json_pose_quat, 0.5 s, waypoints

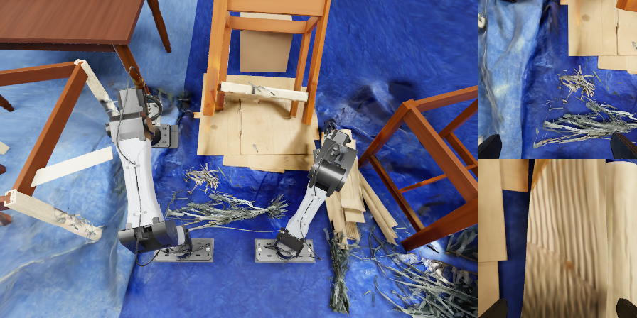R 414 -422 67, 49 -34 -80, -5 -93 36, 92. L 276 228 399, 47 1 -88, 1 -100 0, 92. Camera -180 -21 1079, 49 1 -87, 1 -100 0
{"right": {"position": [0.414, -0.422, 0.067], "rotation": [0.184, 0.949, 0.021, 0.255], "gripper": 0.092}, "left": {"position": [0.276, 0.228, 0.399], "rotation": [0.003, -0.970, -0.006, -0.242], "gripper": 0.092}}

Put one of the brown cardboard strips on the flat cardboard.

{"right": {"position": [0.416, -0.431, 0.049], "rotation": [0.187, 0.947, 0.021, 0.259]}}
